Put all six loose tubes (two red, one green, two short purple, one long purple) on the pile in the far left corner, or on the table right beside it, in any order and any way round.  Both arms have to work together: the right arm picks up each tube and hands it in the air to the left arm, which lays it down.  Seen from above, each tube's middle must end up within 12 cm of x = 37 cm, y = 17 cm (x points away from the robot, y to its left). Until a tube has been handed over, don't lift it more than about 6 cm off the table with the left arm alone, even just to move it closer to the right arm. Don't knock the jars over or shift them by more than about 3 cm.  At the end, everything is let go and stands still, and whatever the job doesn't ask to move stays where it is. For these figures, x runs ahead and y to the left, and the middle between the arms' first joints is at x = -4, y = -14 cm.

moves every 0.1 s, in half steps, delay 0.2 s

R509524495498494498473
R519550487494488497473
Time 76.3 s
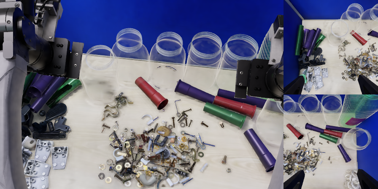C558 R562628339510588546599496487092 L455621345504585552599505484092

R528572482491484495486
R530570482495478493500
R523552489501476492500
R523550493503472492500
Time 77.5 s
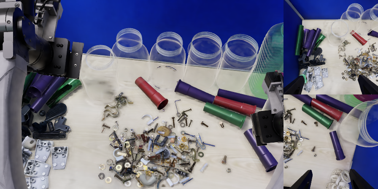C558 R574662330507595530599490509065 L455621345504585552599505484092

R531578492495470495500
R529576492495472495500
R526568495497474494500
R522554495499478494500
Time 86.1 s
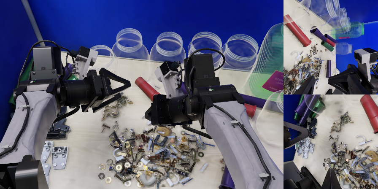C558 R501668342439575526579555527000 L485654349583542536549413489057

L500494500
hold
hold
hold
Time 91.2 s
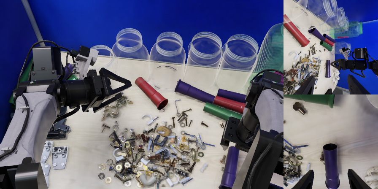C558 R563693325499600492594498465061 L485654348584541536548413487057

R476490437506494499500
R476496437504494499500
R484510458
R491528481
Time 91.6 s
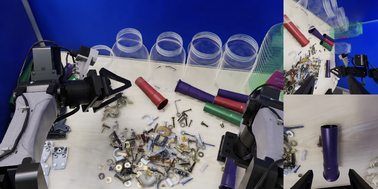C558 R560692315500600492595498468063 L485654348584541536548413487057

R494548489
R500556500
R503556510508500497500
R504552514508500497500
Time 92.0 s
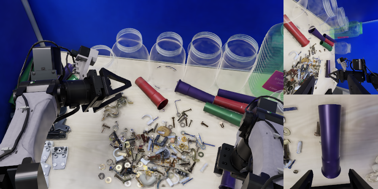C558 R558696310499599490595498469063 L485654348584541536548413487057

R506538517510500497500
R506530515510500497500
R504520514510500497500
R504516512508500497500
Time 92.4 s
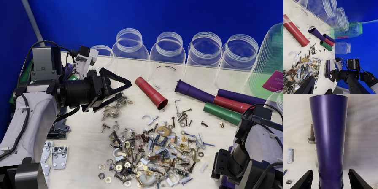C558 R558702309498599489595498469063 L485654348584541536548413487057

R501512510506500497460
R501512508506500497460
R501510506506500499460
R501510504506500499468
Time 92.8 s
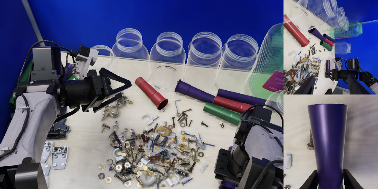C558 R558704310499600491595498469038 L485654348584541536548413487057

R499508504504500499468
R499508504504500499468
R491480507506498503490 L500502500
R483452510507498505490 L502502500500502498500
R467430523512494515490
R452414531513492522490 L502502500502502498500
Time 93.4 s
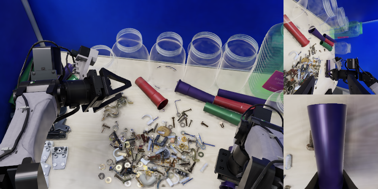C558 R559704310499600491595498469032 L485654348584541536548413487057

R438410534514490528490
R421420530513488535490 L502502500503504496500
R409426528511488541490 L504504499503504496500
R411430528511490541490 L504504499503504496500
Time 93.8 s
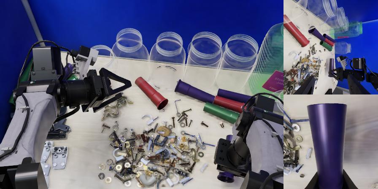C558 R555695316493600498596506472032 L485654348584541536548413487057

R408432534514490543490 L506504499503504496500
R404434537516490544490 L504506499503504496500
R410442534514492543490 L504508497501504496500
R408444534514492545490 L501510496499504496500
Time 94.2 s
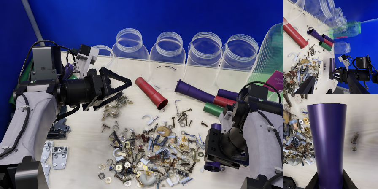C558 R545689320480598502596520479032 L486653349585539536547413484057

R404442539516492546490 L503512496499504496500
R412448538514492543490 L503510496
R411446544516492546490 L502506498501504496500
R408444552518490548490 L502502502504504497500
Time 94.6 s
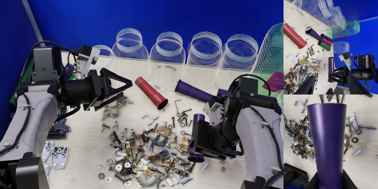C558 R532684325462592507591539488032 L486654349586537535545412483057

R418444551520492544490
R414440556522490546490 L502502500504502497500
R411436558525490549490
R420438553522492544490 L502502500504502497500
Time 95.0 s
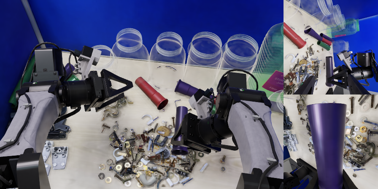C558 R521681329446584508584554494032 L486655349587536533543412481057

R424436552522492544490
R430434550522492542490 L500498502502502498500
R432436547521490540490
R439438540519492538490 L500502500502502498500
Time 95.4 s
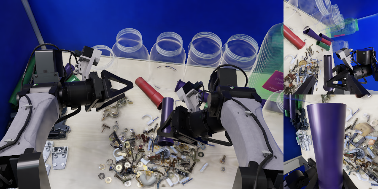C558 R511677334433574510574567501032 L487655349588534533542412479057

R446440537519492534490
R454442532516494530490
R457446528514492526490 L500502502
R461448525514492526490
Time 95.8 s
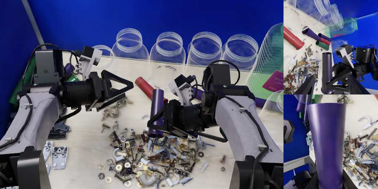C558 R505674337426566512567574506032 L487655349589533533541412478057

R463448525513492524490
R463448525513494524490 L500502500500502498500
R463448523513492522490
R468452520511494521490
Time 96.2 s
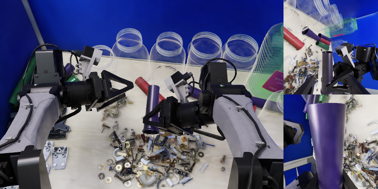C558 R502672339422561513562578509032 L487655349589533533541412477057

R474456518510494517490
R478458515508494515490
R479458513508494515490
R479460513508494515490
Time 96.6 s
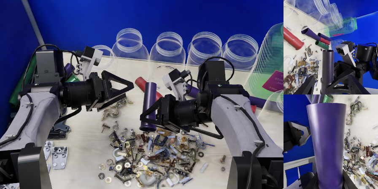C558 R500671340419558513559580511032 L487655349589532532540411477057

R479460513508494515490
R481466511508496511490
R487478506505498507490
R494488501
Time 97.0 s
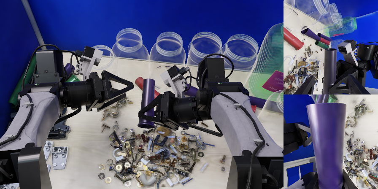C558 R499668341418555513557581513032 L487655349589532532540411476057

R498494500
R500496502
hold
hold
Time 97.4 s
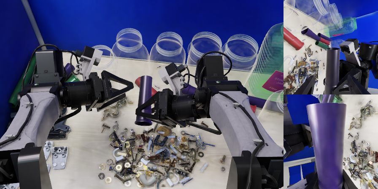C558 R497666342415552513553583515032 L487655349589532532540411476057

hold
L521504505
L540508511502500500500
L559514517504500501500
L567518519506500503500
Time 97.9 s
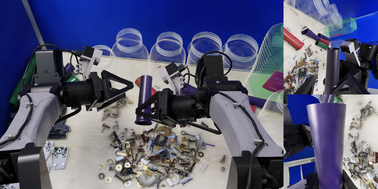C558 R497666342415552513553583515032 L488655349590531532539411476057

L556516529506494503500
L545516534506490503500
L526514531504490503460
L513508524503490504460
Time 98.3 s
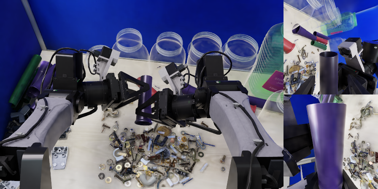C558 R497666342415552513553583515032 L497657350591530528538411473057

L504504518503490504463
L506504513502492502471
R501500496 L506504513502492502471
R501500496 L504504514502492502471
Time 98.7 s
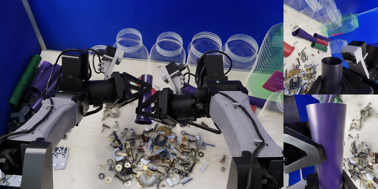C558 R497665343416552514553583515032 L499658352591530529538412473030

R501502494498498500530 L504504512503492504490
R499502494498498502530 L503504510501494504490
R497502492496498503525 L501504508501494504490
R497502494
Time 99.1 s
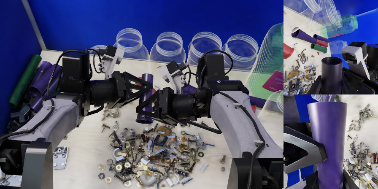C558 R497665343416552515554583516048 L500658353590530531539412473030

R497502494
R497502494 L499500494
R526494497501498496500 L501500494
R552486499507496491500 L501500494
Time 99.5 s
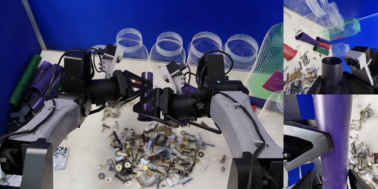C558 R497665343416552514554583516061 L500659354588532534541412475030

R564494510516494480500 L473500491501504506490
R567512519520494469500 L446498489504506514490
R551544522521492461508 L422496488503506526490
R546564528520492453508 L414484489506508533490
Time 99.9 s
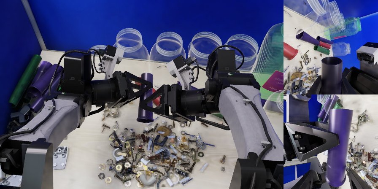C558 R502661344417553517556579524061 L498660353588534534543413475030

R541568535520494453500 L415484483505514542490
R536566542520496455500 L414498477500514548490
R530560546525496456500 L410510477495512553490
R525560549527496458500 L408512478493510555490
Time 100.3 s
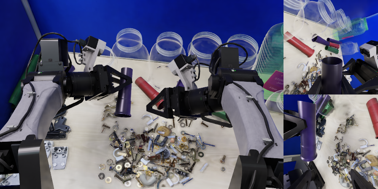C558 R507666346426565519567566534068 L485656356581545536556424469030

R521562550525496458500 L407510486493510555490
R523568549525498458500 L406506492493510553490
R521562538516502468500 L432506489493508539490
R523562535514502468500 L432506493493506537490
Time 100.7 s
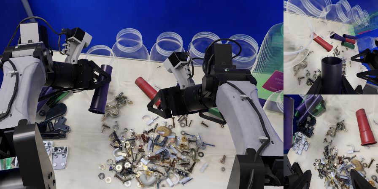C558 R509669351436573525574550545068 L471655358568564536574442465030

R523560537516502468500 L427504499493506539490
R521558534514502472500 L432500507495504535490
R521560534514502470500 L425500516495504535490
R521558536516502470500 L424506518495504537490
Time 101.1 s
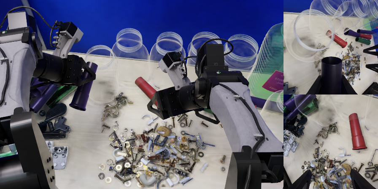C558 R509674354444577530578537551068 L461655361555576536583458462030

R519556536516502470500 L426506522495502535490
R521556536516502470500 L424510524495502535490
R523554537518504469500 L423512528495502537490
R523554537518504469500 L421512530496500535490
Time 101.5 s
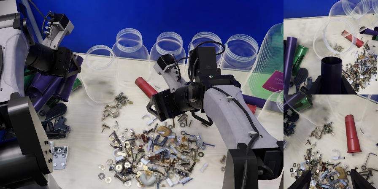C558 R509677357450580533579527555068 L453655366543582537588472461030

R523554535518504469500 L420520535497500537490
R525552537520502469500 L418522539499500538490
R525548537518504469500 L421522543501500538490
R527546539520504469500 L418524549505500542490
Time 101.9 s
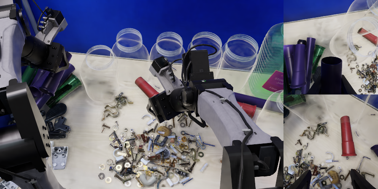C558 R510682360458582539580513559068 L443658373528589536591488460030

R527546539522504469500 L414524554508500543490
R527546535520504471500 L420520553507500541490
R527542535518504471500 L424518550507500541490
R527536535519504473500 L429514546507500539490
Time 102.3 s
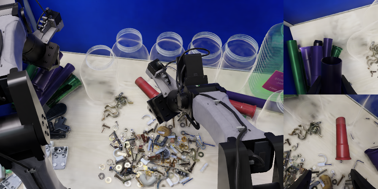C558 R511685363465583545579500561068 L434664379512592537591504459030

R526534533519506473500 L437510543509500535490
R526534527515506476500 L446508537506500531490
R525530523512508480500 L459504528505500524490
R525528521510508483500 L465506523503500520490
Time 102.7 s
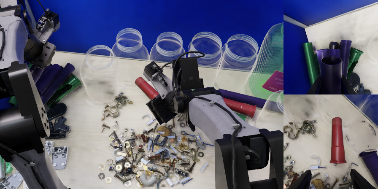C558 R512687365471582550577489563068 L427667385498592539589520459030

R525528519510508485500 L468506518502500518490
R522530517510508485500 L470510518500500518490
R522530517508508485500 L472510516500500518490
R522528517508508485500 L474512514498500516490
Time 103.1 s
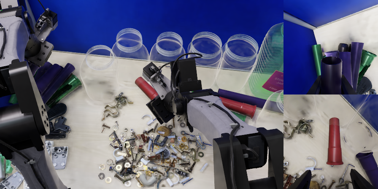C558 R512688367474581552576483563068 L423668388491590542587528459030

R523526519508508485500 L473514512498498516490
R522526517508508485500 L475516509498498514490
R520528516506508487500 L481512507498500512490
R520526512505510489500 L486512502497500508490
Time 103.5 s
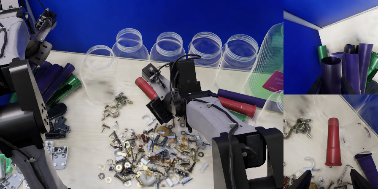C558 R513688367476581554575480563068 L421669390486589543585533460030

R520526512505510491500 L490512499495500507490
R520524512505510491500 L492514497495500505490
R520524512503510492500 L492514497495500505490
R517518510503508492500 L494514497495500505490
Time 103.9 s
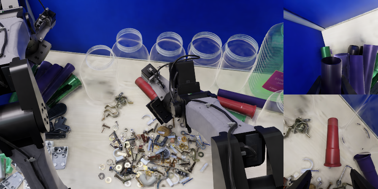C558 R513689368477580555574479563068 L420669391484588544584536460030

R511508511503506496500 L494512497494498503490
R507500507504504497500 L496508497
R503500504
hold
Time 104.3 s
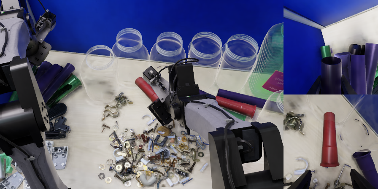C558 R515692369481581556575475561068 L419671391482589543584536459030

L502496498
L502496500
L502496500
L502496500
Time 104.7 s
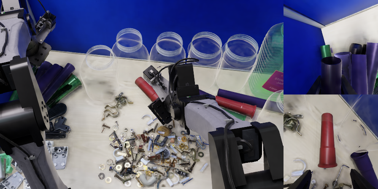C558 R515691369482580557575474560068 L419671391482589542584537459030

L502496498
L502496500
L502496500
L500496500
L500496502
L500494502
L500496502
hold
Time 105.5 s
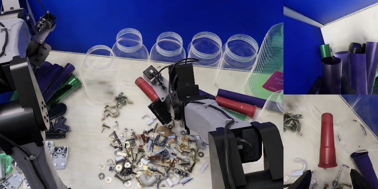C558 R515692369482580557575474560068 L419671390482589541584536459030

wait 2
R493514507491500505500 L498510500
R484528516483500512500 L496520503498500502490
R475536525478500517500 L494532503
R466526537479500523500 L492542503
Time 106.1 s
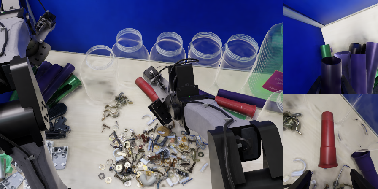C558 R515692369482581556576474560068 L419671391482589542584536459030

R468512536489500522500 L493546505
R474510532494498517500 L493546505
R481506521500498512500 L494542503
R483500524503498508500 L494536503
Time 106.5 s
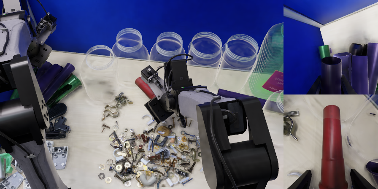C558 R512702372478586547577486562068 L419673391482589541584536459030

R488500520503498506500 L494528501
R492500517 L494524503
R494500513501498504460 L494524501498500502515
R495500511501498504460 L496524499498500502515
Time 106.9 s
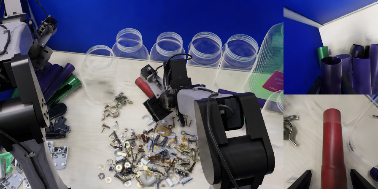C558 R510703374476585546578489561068 L419676392482589541584536459030

R495498511500498502460 L496522499498500502513
R497498510500498502461 L496520499
R497498510500498502461 L498518498
R499498504500498502461 L498516498
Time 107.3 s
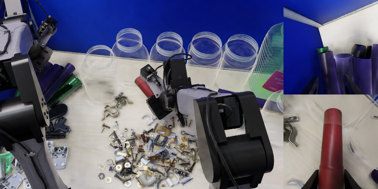C558 R510703375475585546578490562039 L418677392481589541584536459043

R500484498 L508486487499500494500
R501470494501500504490 L521456473499498490500
R500450486499502508490 L544434454499496476500
R499432478500504512490 L566412435499496462500
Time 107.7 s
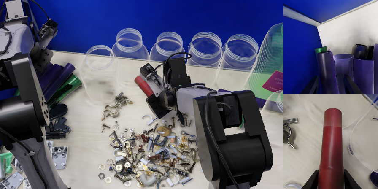C558 R510703375475585546578490562039 L418679391481590540584536459043

R499414474500508518490 L581400429504492451500
R497404476503512522490 L589404426503492447500
R499418478503512520490 L580430433500492452500
R498430470501514522490 L584450431495492448513
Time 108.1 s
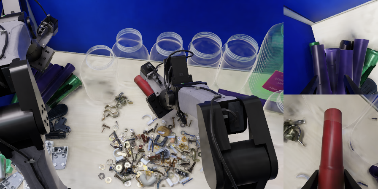C558 R509698373472585545579494561039 L424671386491591540588526460043

R499436464497514525490 L587454428495490444513
R499444464499512522490 L578456433496490452507
R499442464499514524490 L580444435499490450500
R497444460499514526490 L586442436501488447500
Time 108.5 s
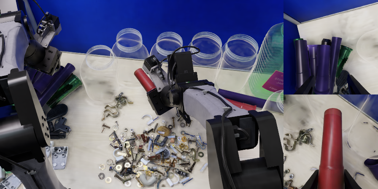C558 R508689370468582547583501556039 L433666379508592539592508463056

R497452464499512522490 L575448444500490454500
R495450462499514524490 L581450441499490450500
R493450461499514526490 L589450440499488446500
R495458462499512522490 L580454447500490452500
